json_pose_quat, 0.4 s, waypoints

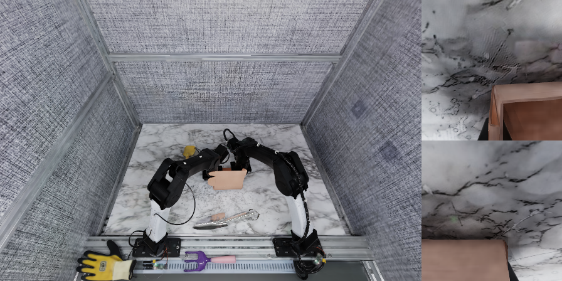R 336 -82 16, -10 2 -100, 7 -100 -2, 20. L 322 58 20, 13 -6 -99, 2 -100 6, 6. Camera -124 72 881, 64 0 -77, 0 -100 0
{"right": {"position": [0.336, -0.082, 0.016], "rotation": [0.010, -0.998, -0.034, 0.048], "gripper": 0.020}, "left": {"position": [0.322, 0.058, 0.020], "rotation": [0.028, 0.997, 0.010, 0.066], "gripper": 0.006}}

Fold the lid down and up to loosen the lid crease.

{"right": {"position": [0.345, -0.077, 0.017], "rotation": [0.009, -0.999, -0.031, 0.034], "gripper": 0.006}, "left": {"position": [0.320, 0.062, 0.016], "rotation": [0.019, 0.998, 0.013, 0.060], "gripper": 0.005}}
